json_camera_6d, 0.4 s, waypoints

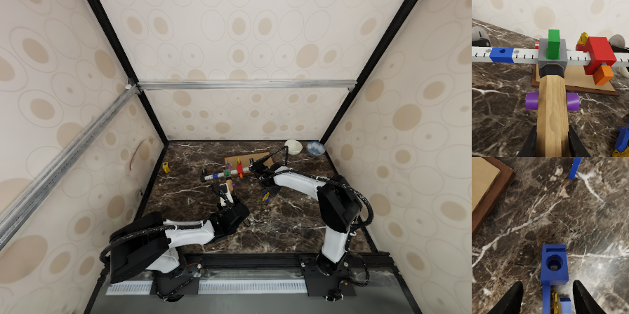R 191 161 820, 29 32 90, 69 58 -43, 49. L -24 172 728, 1 -52 86, 96 -24 -16, 28. Camera 799, 0 -63 -77
{"right": {"position": [0.191, 0.161, 0.820], "rotation": [0.662, -0.747, 0.057, 0.693, 0.582, -0.426], "gripper": 0.049}, "left": {"position": [-0.024, 0.172, 0.728], "rotation": [-0.292, -0.819, -0.493, 0.956, -0.245, -0.159], "gripper": 0.028}}

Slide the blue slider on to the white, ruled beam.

{"right": {"position": [0.199, 0.170, 0.831], "rotation": [0.655, -0.752, 0.072, 0.696, 0.563, -0.445], "gripper": 0.050}, "left": {"position": [-0.022, 0.169, 0.725], "rotation": [-0.323, -0.803, -0.500, 0.946, -0.267, -0.181], "gripper": 0.000}}
